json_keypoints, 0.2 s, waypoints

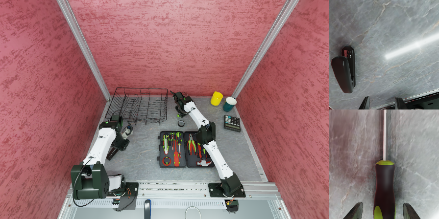R 541 -85 31, 35 -11 -93, -82 -51 -25, 49. L 207 314 115, 0 0 -100, -42 -91 -1, 28. Camera -113 58 898, 62 0 -78, 1 -100 1
{"right": {"points": [498.7, -72.5, 142.5, 568.8, -68.1, 39.4, 512.4, -102.8, 22.2]}, "left": {"points": [207.0, 313.0, 235.3, 197.0, 291.7, 115.2, 217.4, 335.5, 115.4]}}

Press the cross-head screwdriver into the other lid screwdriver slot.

{"right": {"points": [501.1, -74.9, 136.3, 569.7, -70.2, 32.3, 513.8, -105.0, 16.0]}, "left": {"points": [207.0, 313.0, 235.3, 197.0, 291.6, 115.2, 217.4, 335.6, 115.4]}}
